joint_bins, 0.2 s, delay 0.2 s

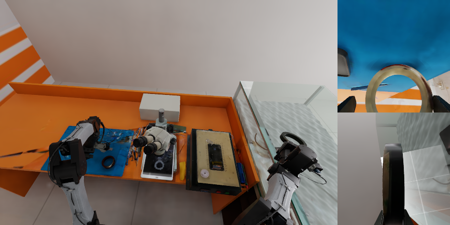R joints -45 87 64 7 -10 87, 365 -583 279, 79 -55 -27, -22 15 -96, 19. L joints 15 121 92 -62 -32 87, 360 446 60, -16 50 -85, -95 -30 0, 91. Camera -42 -39 875, 68 2 -73, 7 -100 3

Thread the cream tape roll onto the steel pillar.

129 132 146 95 129 126 100 128 128 127 129 128 129 255
